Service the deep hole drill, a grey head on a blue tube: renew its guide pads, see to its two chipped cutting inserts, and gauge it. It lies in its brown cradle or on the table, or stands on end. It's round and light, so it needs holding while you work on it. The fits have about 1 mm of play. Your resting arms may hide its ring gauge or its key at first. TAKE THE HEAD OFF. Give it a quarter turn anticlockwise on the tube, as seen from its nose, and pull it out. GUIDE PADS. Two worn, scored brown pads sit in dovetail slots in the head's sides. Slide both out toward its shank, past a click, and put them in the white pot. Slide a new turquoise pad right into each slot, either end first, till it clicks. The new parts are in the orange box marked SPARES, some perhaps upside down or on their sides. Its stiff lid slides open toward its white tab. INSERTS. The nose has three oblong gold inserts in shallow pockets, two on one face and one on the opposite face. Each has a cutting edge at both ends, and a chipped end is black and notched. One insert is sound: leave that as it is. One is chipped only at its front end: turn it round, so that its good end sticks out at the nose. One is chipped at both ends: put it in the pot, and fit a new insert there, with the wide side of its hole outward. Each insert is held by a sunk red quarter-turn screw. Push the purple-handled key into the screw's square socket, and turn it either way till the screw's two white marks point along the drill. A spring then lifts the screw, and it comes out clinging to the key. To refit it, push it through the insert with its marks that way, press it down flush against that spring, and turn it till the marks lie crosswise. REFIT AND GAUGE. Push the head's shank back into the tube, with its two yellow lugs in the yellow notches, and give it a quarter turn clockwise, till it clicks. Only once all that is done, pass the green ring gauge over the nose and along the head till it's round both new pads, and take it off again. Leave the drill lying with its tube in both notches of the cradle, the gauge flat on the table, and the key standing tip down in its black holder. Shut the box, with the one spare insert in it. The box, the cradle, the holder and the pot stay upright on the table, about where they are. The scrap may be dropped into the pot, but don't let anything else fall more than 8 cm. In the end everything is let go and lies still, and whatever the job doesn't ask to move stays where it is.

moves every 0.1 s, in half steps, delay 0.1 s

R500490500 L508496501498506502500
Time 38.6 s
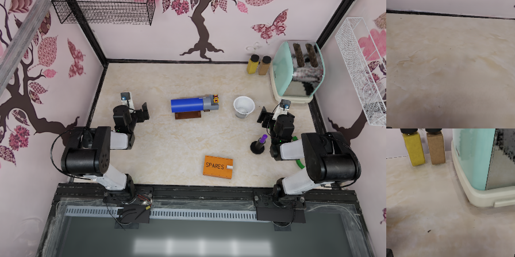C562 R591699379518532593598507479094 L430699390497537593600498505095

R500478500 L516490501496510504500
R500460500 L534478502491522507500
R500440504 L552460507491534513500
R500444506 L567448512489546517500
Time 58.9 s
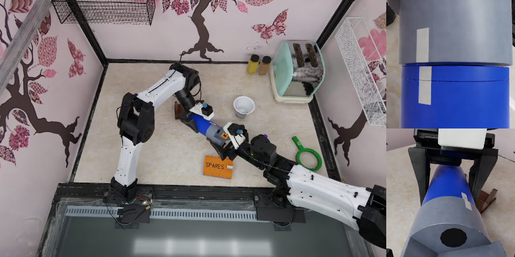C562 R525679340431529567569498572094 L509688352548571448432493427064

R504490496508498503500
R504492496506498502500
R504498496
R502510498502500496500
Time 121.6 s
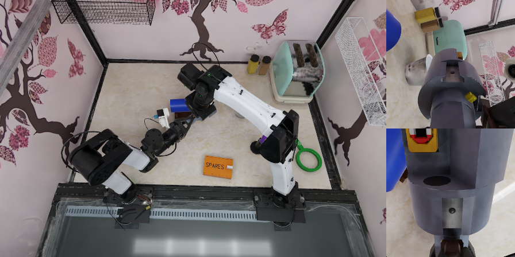C562 R501675358482597513564522426011 L497683359572503569518403485034

R498506502
R500506502
R500506502
R500508500
R500506500
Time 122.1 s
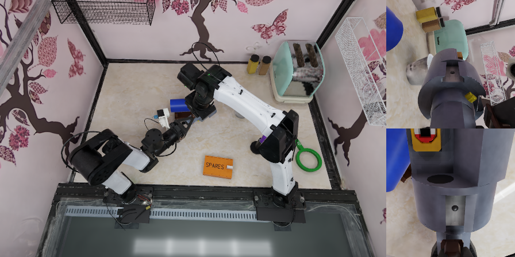C562 R501675358482597514564522426011 L497683359572504569519403486034

hold
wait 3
R502496500
R502494498
R506478498
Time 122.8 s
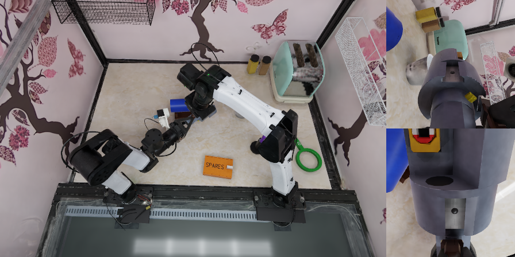C562 R501675359482597513564522426011 L497683359572504569519403486034

R510466495
R528468502
R546478507
R567502518 L496500504
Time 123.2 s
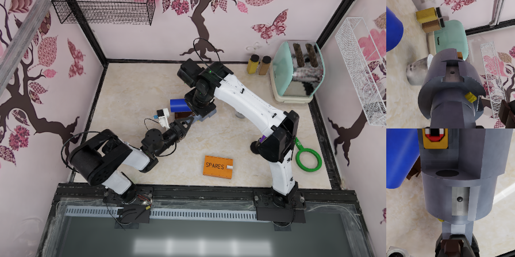C562 R502671359481597514563523426011 L497683359572504569519403486034

R580514527 L491500507500498500490
R575512525 L491500507
R564506528506492506500 L481500515500494498490
R560508532507490509500 L477492521502492496490
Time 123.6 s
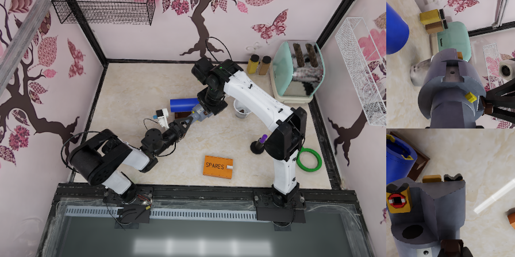C562 R515677363487599510562516423011 L496684360571505570520403487034

R560512534507490509500 L470492524502490498490
R560512536507490511500 L474492522502490496490
R560512538507490511500 L479492519502492496490
R558512536507490511500 L481494517502494498490
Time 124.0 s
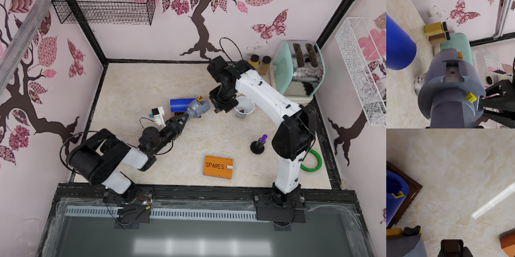C562 R526683369487599510562515423011 L492684363567505574521403488034

R558512536509490509500 L487494513
R558512536509488509500 L493494508
R556510536509488509500 L500494502
R558512538509490509500 L502494502
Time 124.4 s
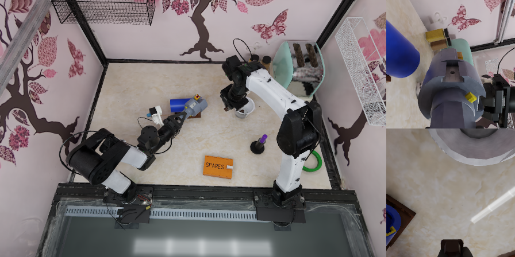C562 R538689376487599509562516423011 L489684365564505576521403489034

R558516538507490509500 L502494502
R556522534505490508500 L502494502
R535516522506490506500 L502494502
R529522518504490506500 L500494502
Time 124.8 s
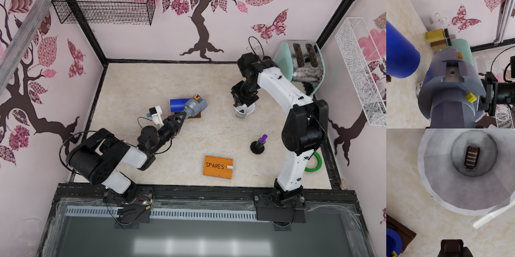C562 R549691382485598513561519423011 L489684365564505576521403489034

R525526518502490504500 L502494502
R525528518500490504500 L502494500
R527528516500492504500 L504494500
R523522514500492504500 L502496500
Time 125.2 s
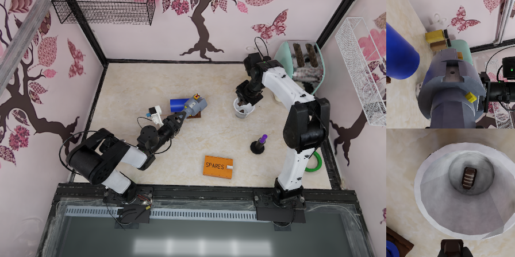C562 R554694385484598513562520424011 L489684365564505577521403488034

R513516509500492506500
R510514507500494506500
R508512507500494506500
R508510507502494504500
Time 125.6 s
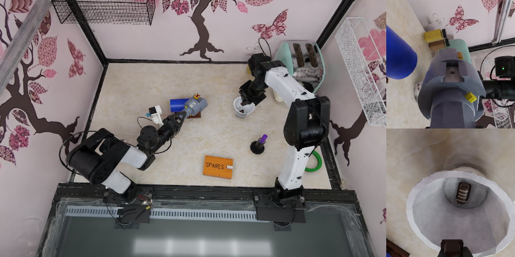C562 R557697387484598512563520425011 L489683365565504576520403488034

R509510509502494504500
R509510509502496504500
R506510504500496504500
R500506502500496504500
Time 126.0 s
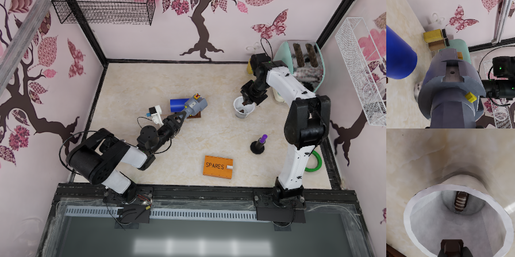C562 R560698388484598512563520425011 L489683365565504576520403488034

R496504502502494506500
R496502502502496506500
R496502502502496506500
R496502500502496504500
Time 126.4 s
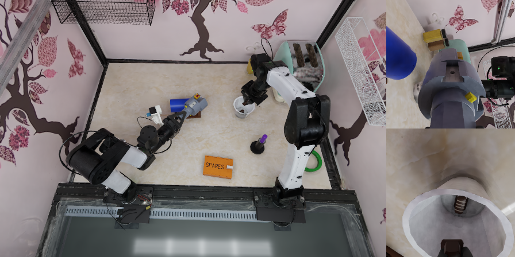C562 R560698388484598512563520425011 L489683365565504576520403488034

hold
R498502496
hold
hold
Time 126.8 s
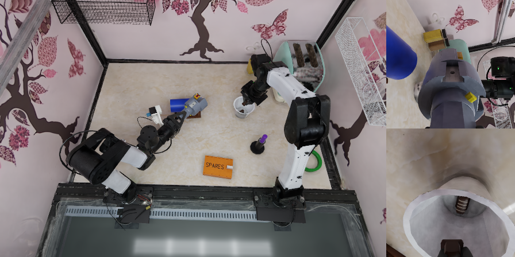C562 R559699388482598512564521426011 L489683365565504576520403488034

R500496500
R500496500
R500496500
R500496500
R500494500
R500496500
R500496500
R500496500
R500496500
R500496500
R500496500
R500496500
R500496500
R500496500
R500496500
R500496500500500500517
R500496500500500500517
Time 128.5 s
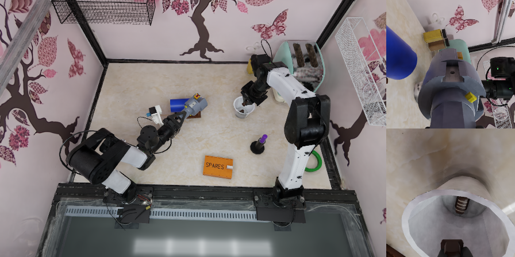C562 R559699388482598512564521426014 L489683365565504576520403488034

R500496500500500500511
R500496500
R500496502
R500496502
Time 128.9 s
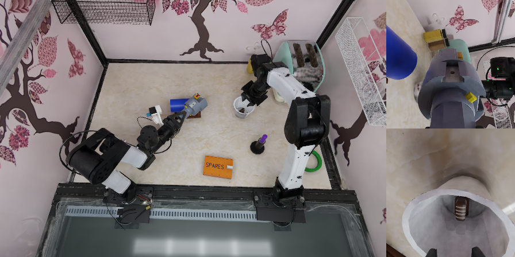C562 R559699388482598513564521426027 L489683365565504576520403488034

hold
R500498504
R500498504
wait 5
R491498487
R482494475498498498500
R467488452496498496500
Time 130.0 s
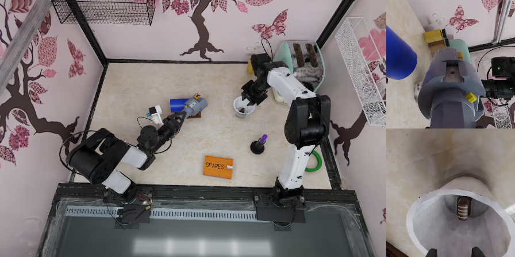C562 R559698389482597514564522427027 L489683365565504576520403488034

R455488429494496496500
R455492423490498493500
R457498421491500491500
R461502421491502489500
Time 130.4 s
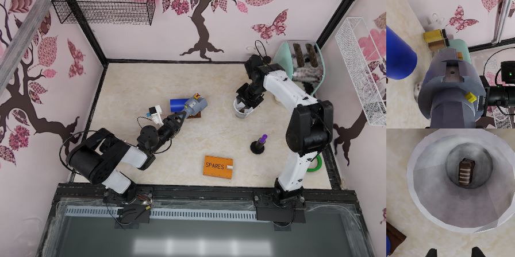C562 R552694380482597513567522429027 L489683365565504576520403488034

R459506415489502487500
R474506440493502489500
R476508440493502489500
R474512432491504489500
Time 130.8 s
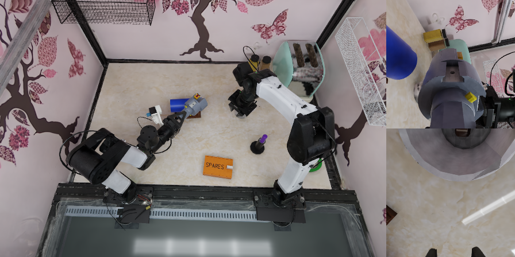C562 R543692370484598510570519431027 L489683365565504576520403488034

R467514420491502487500
R474512436493502489500
R476512436493502489500
R476516434493504488500
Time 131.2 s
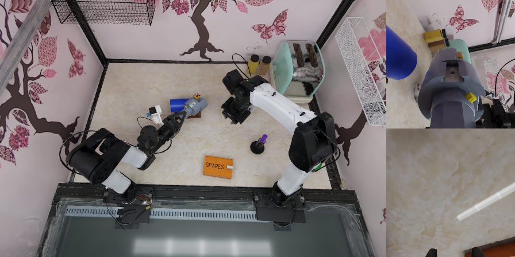C562 R537691361486599508572516432027 L489683365565504576520403488034

R471518422491504485500
R478516436493502488500
R482518439493504488500
R480522435493504486500
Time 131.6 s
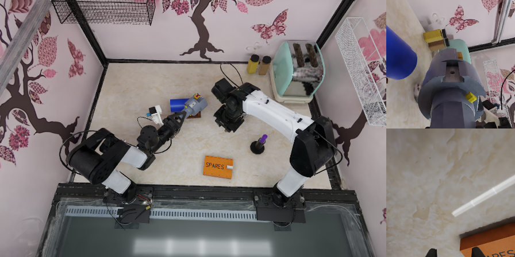C562 R530692351488599506574513434027 L489683365565504576520403488034

R473526422493504484500
R480522437493502488500
R486524441493504488500
R484524439495506486500
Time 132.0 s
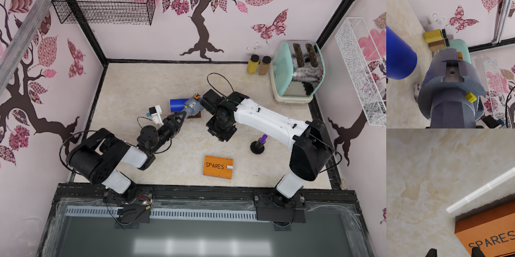C562 R523693342491600503576509435027 L489683365565504576520403488034

R475530424493504484500
R482528437493502486500
R490532445493504484500
R495538452493506484500
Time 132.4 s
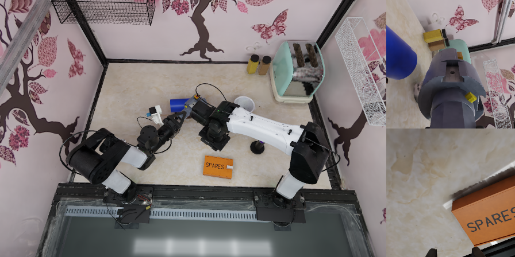C562 R516693332492600502577508437027 L489683365565504576520403488034

R491542449493504482500
R491544449493502482500
R500542466495504482500
R504534474495506484500
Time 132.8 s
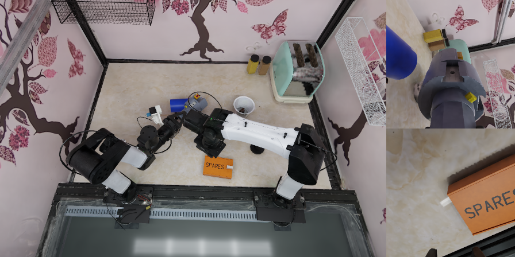C562 R512695326494600500577505437027 L489683365565504576520403488034

R503528480497504486500
R501524482497504486500
R499522482499502486500
R501520486499502488500
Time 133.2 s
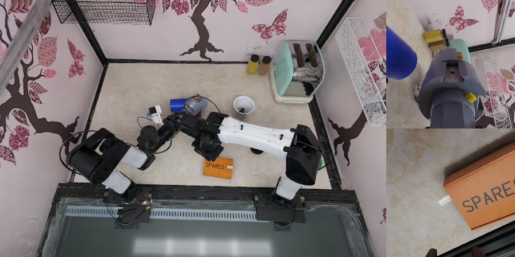C562 R510696323495600499577503436027 L489683365565504576520403488034

R507520490499502488500
R510520495499502488500
R514526495499502486500
R516532493497502486500
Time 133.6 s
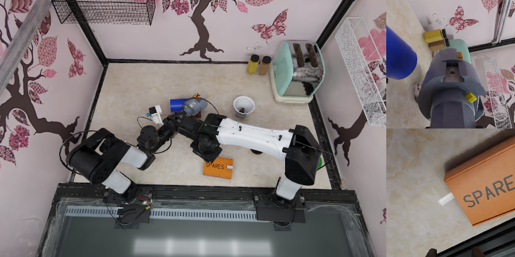C562 R509696322495600499577504436027 L489683365565504576520403488034

R518534493497502486500
R518534493497502486500
R518534493497502486500
R518534493497502486500
R518534493497502486500
R518534493497502486500
R514528495499500488500
R508516497501500492500
R502504498
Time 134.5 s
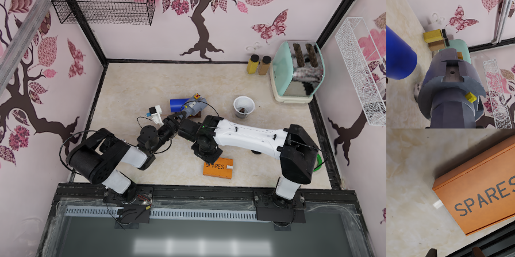C562 R511700321500600498576498435027 L489683365565504576520403488034

hold
hold
hold
hold
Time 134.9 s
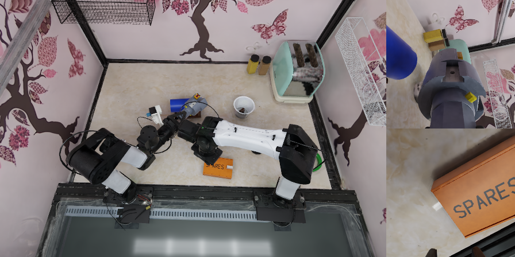C562 R512700321501600498576498435027 L489683365565504576520403488034

R500504498500500500473
R502506498500498500473
R502516496500498500490
R500522498
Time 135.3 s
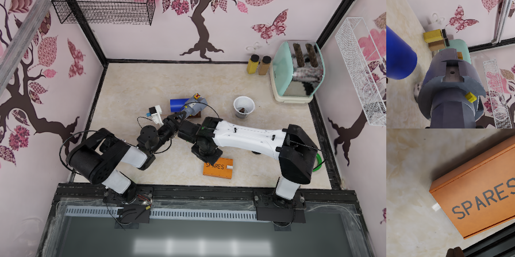C562 R512701321502600498576498435000 L489683365565504576520403488034

R496532498
R494540500
R492546501
R492548503
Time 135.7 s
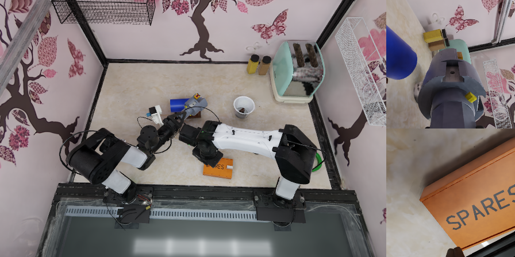C562 R513706320503600498576496436000 L489683365565504576520403488034

R490542505
R488534505
R490526505
R492520503500498502500
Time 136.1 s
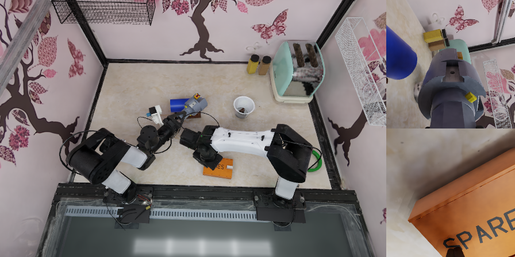C562 R513713319503600498576496436000 L489683365565504576520403488034

R496516502
R500514500498498498500
R502516498
R504520498498500496500
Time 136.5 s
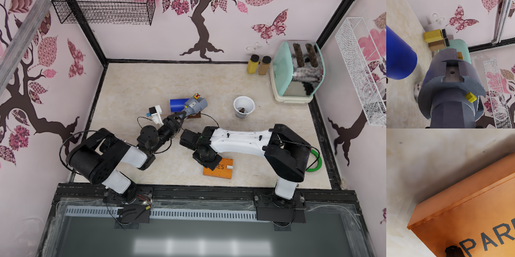C562 R513714320503600498576496436000 L489683365565504576520403488034

R508522497496500496500
R510526495496498494500
R512530493495498492500
R516534493495498492500
R519536491493498489500
R523538489493500488500
R525538488493500486500
R527538488493500486500
R533538486491500483500
R539538485491500481500
R543538483489500479500
R549538481489500477500
R555534480489500477500
R560528478489500477500
R574528479489502477500
R585528482489502477500
R594528478487502479500
R596526476487502479500
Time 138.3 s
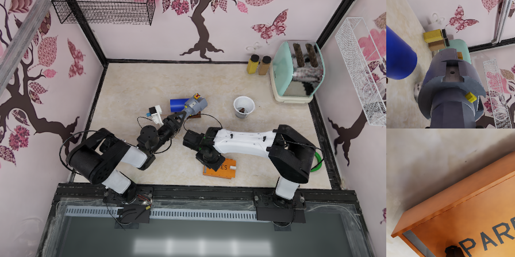C562 R518714319504600498576495435000 L489683365565504576520403488034

R596526476489500481500
R592524474489498483500
R590524474491498485500
R588522474491498485500
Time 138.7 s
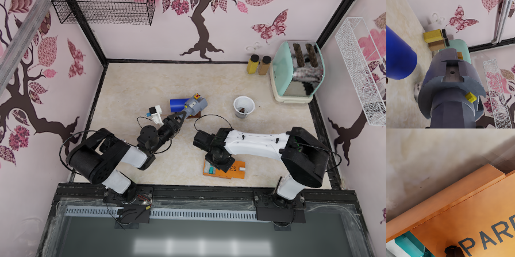C562 R527714317506600497575494434000 L489683365565504576520403488034

R588522474491496485500
R586520474489496485500
R570520477489496485500
R564520476489496485500
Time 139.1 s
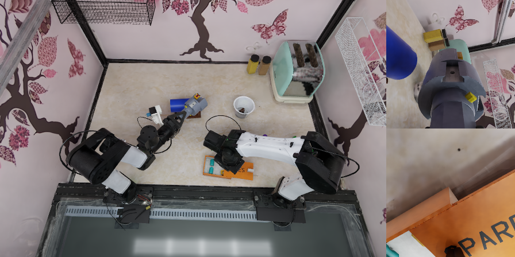C562 R535714316505600497575494434000 L489683365565504576520403488034

R562518476491494485500
R564518476491494485500
R562518476491494485500
R556518478489496487500
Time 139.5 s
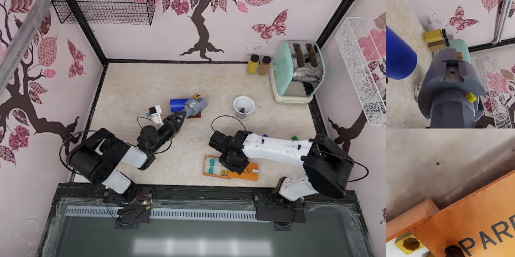C562 R540714315505600497575494434000 L489683365565504576520403488034

R554518477489496487500
R550518477489496487500
R546518477489496485500
R541518479489496485500
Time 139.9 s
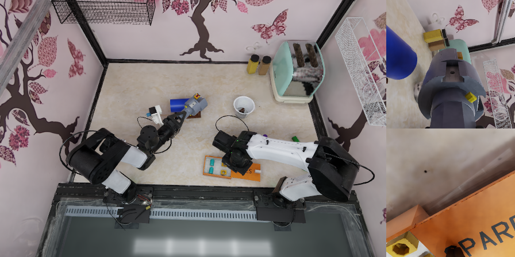C562 R542714315505600497575495434000 L489683365565504576520403488034

R539516479489496485500
R534520476489496485500
R528522476489494487500
R528522476489496487500
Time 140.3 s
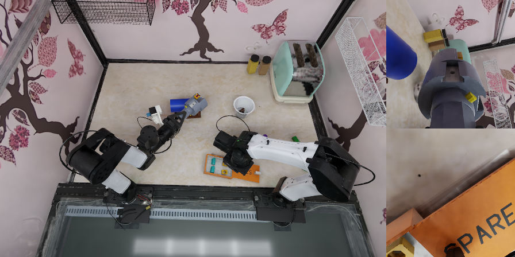C562 R543714315506600497575493434000 L489683365565504576520403488034

R528522478489496487500
R530522478489496487500
R530522478489496487500
R528522478489496487500
R528522478489496487500
R530522478489496487500
R530522478489496487500
R525520480491496489500
R523518483492496493500
R519512489496496500500
R514508495500496506500
R508498497500496506500
R502490500500496506500
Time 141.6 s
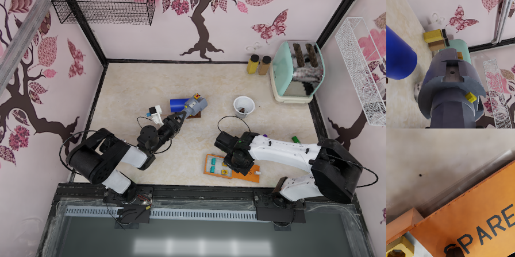C562 R544715315504600498576496435000 L489683365565504576520403488034

R492474501500496506500
R486458501500496506500
R462440502
R438428502500498506500
